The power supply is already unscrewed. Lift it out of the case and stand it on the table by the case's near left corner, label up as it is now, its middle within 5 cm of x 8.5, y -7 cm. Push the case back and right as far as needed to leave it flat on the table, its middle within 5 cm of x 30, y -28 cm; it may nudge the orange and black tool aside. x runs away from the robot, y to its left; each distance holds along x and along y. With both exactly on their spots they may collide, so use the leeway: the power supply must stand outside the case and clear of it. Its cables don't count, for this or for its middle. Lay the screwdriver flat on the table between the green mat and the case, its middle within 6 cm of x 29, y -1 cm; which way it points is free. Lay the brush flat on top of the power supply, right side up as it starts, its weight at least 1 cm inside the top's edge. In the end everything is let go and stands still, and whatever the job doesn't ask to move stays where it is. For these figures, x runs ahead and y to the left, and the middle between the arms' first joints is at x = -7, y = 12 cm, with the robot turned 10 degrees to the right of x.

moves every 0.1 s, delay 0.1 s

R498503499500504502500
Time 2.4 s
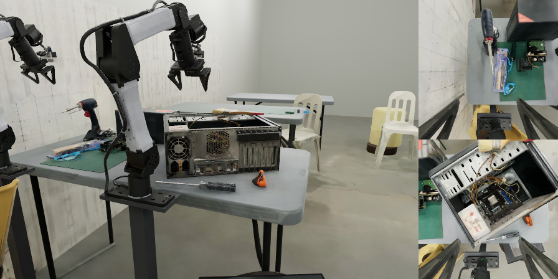C515 R482523496517588544593499464092 L321518560517588545592502462092

R496507497499507504500
R492513494499514507500
R489515493499520510500
R486516492499525511500
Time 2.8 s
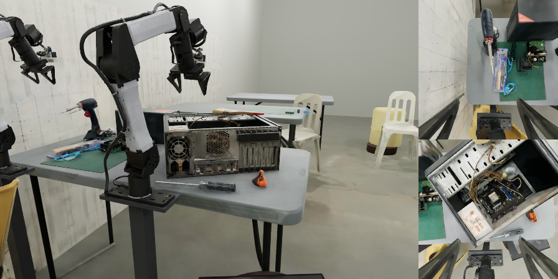C515 R480526495515590540590504457092 L321518560517588545592502462092

R486516491500528512500
R486517490499530512500
R487517490500530512500
R487518491500531512500
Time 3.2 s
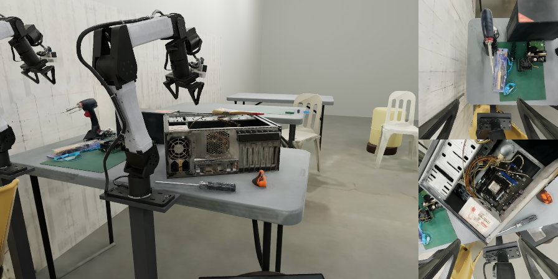C515 R476533493513593534576513436092 L321518560517588545592502462092

R487518491499531512500
R487518492499531512500
R487518492500531512500
R487517493500530511500
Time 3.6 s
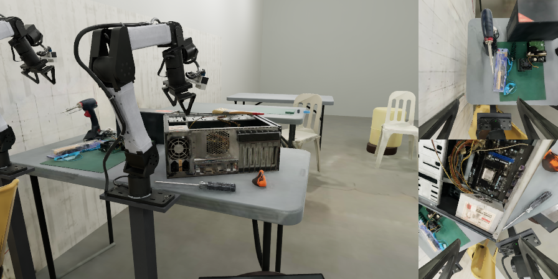C515 R471540490508596527552519417092 L321518560517588545592502462092

R487515494500528511500
R490512496501523509500
R491509498501518508500
R493503500502511505500
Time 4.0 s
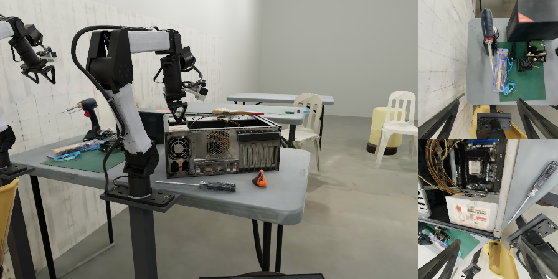C515 R469546487505597522526520406092 L321518560517588545592502462092

R495500501502506503500
R496499502503503501500
R497499502503501501500
R497498502
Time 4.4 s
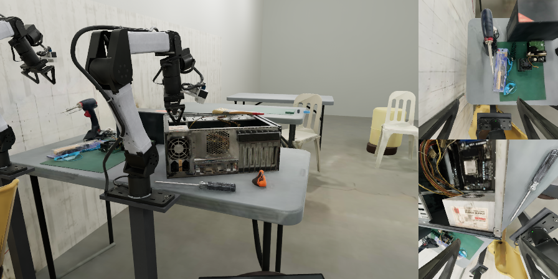C515 R468546487505598522519520404092 L321518560517588545592502462092

R497498502
R498499501
R498500501
hold
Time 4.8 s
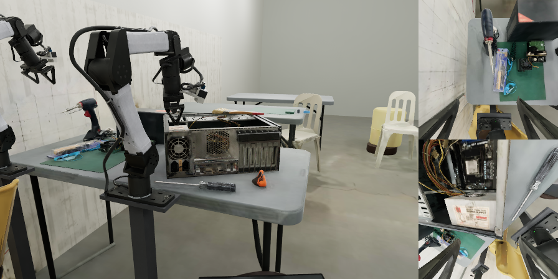C515 R468546488504597524518522404092 L321518560517588545592502462092

hold
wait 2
R499511502
R497523505
R495531506
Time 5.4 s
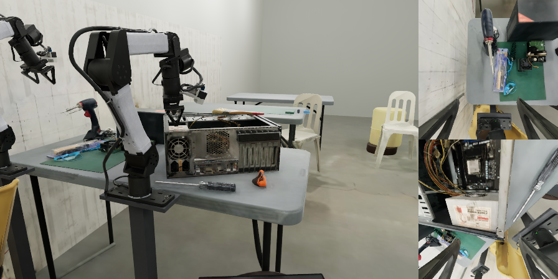C515 R468548489504597525519524405092 L321518560517588545592502462092

R495533507
R495521511
R495510513500501501500
R496500519504500502500
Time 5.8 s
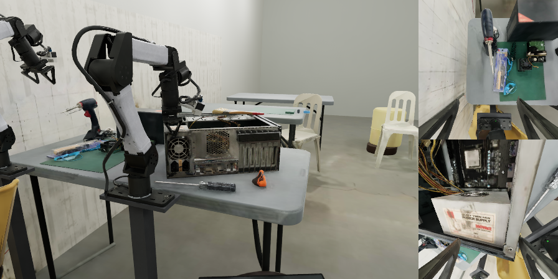C515 R465557492503597525520524405092 L321518560517588545592502462092

R495496524508499504500
R490494530510500505500
R485492536511501505500
R481491538510503505500
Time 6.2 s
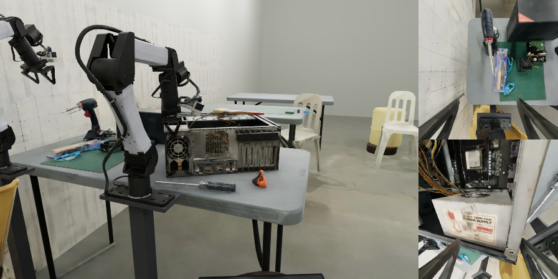C515 R464557495504596528519527405092 L321518560517588545592502462092

R480491536509505505500
R481490535507506505500
R482488535507508504500
R482486536507508504500
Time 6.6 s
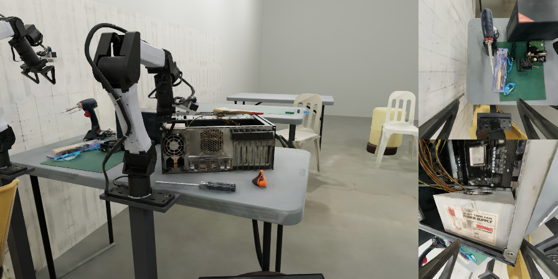C515 R459558503503595531515531406092 L321518560517588545592502462092

R483484537508508504500
R490483530509506503500
R492480528510503503500
R493481520508501503500
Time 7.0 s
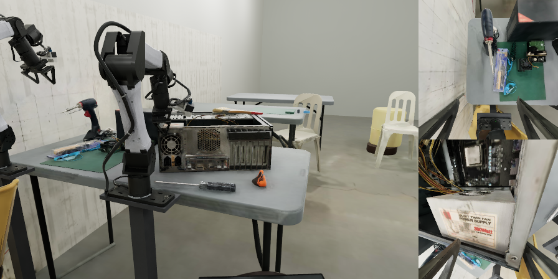C515 R457559506506596529508528404092 L321518560517588545592502462092

R494483514506500503500
R497487504502500502500
R499491494497500500500
R501493490496501499500
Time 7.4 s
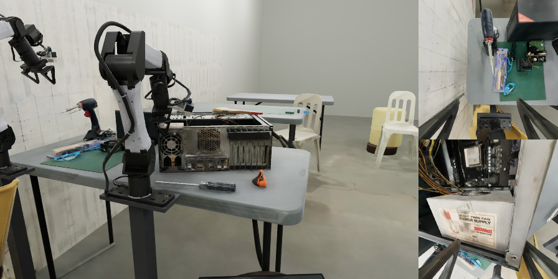C515 R456559506506596528507528404092 L321518560517588545592502462092

R505495489495501498500
R505495493497501498500
R506495497498501497500
R506496498
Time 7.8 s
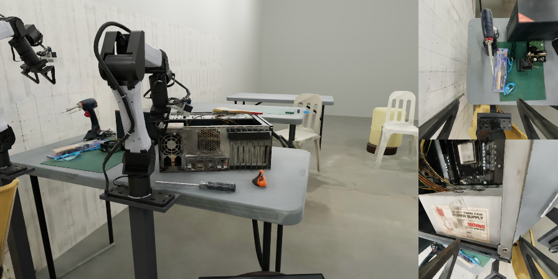C515 R455559503505597525507524403092 L321518560517588545592502462092

R506496499
R506496499
R506496498
R506496500
R505496502
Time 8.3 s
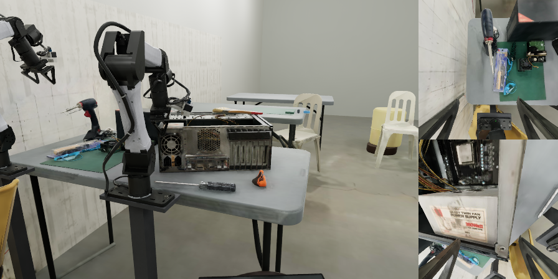C515 R456559502506597523507523403092 L321518560517588545592502462092

R503497503
R502498503
hold
hold
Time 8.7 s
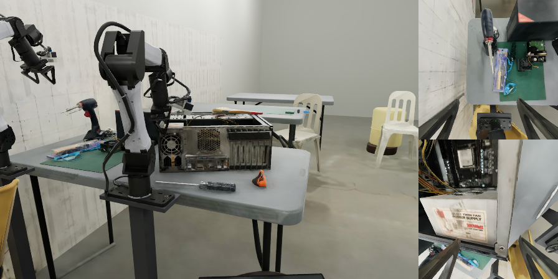C515 R457558502508597523507522403092 L321518560517588545592502462092

hold
hold
R500489498
R500478497
R507470492501500499461
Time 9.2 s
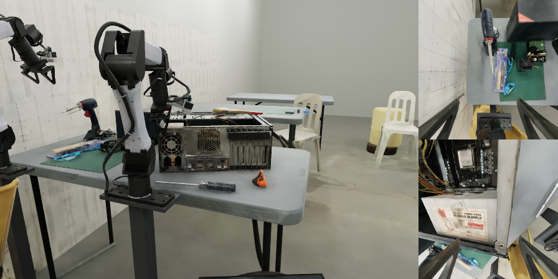C515 R457556502507597522507521403092 L321518560517588545592502462092

R513468486501501498461
R527479472499504495482
R537488463500505492500
R546496453498505490500
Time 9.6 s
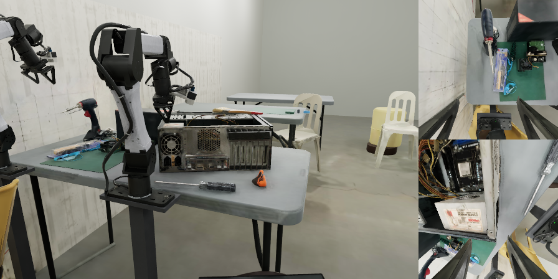C515 R462548496510597520502520402054 L321518560517588545592502462092

R548503445495504489500
R548514441491504489500
R547519441490502490500
R545530447488501491500
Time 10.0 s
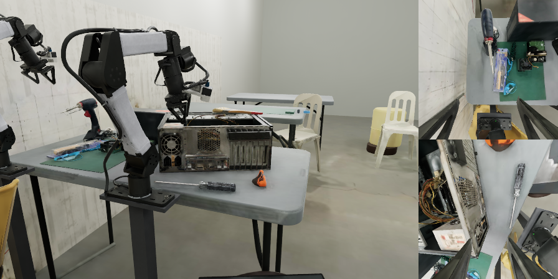C515 R480546479523596516490518402054 L321518560517588545592502462092

R544539453486500492500
R535550462484498495500
R528555469484498497500
R518549477486498499500
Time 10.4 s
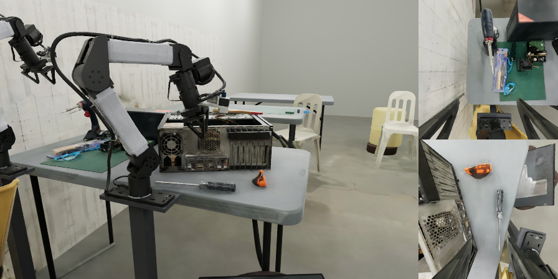C515 R496557465534594504484510402054 L321518560517588545592502462092

R510540481488499501500
R504525487492499501500
R500516490495499501500
R498511493497499501500
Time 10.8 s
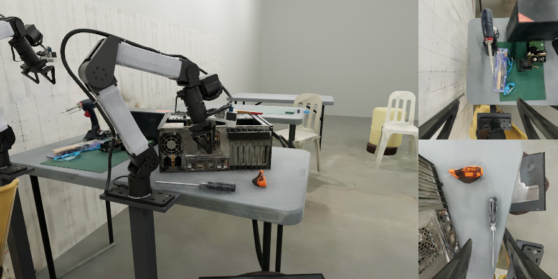C515 R501567461535594495485501401054 L321518560517588545592502462092

R497510494497499501500
R497510495
R496510495
R497508496
